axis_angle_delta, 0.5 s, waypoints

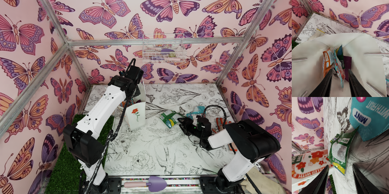R 346 -158 35, 71 52 -47, -34 -32 -88, 56. L 419 166 261, 57 14 -81, 36 -93 9, 37. Camera -52 69 798, 64 0 -77, -1 -100 -1

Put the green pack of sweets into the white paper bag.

right position: -0.3 -0.8 -0.5; rotation: -0.79 -0.31 -0.53 1.9; gripper: 5.5
left position: -0.1 1.0 -0.4; rotation: 0.50 -0.09 0.86 2.9
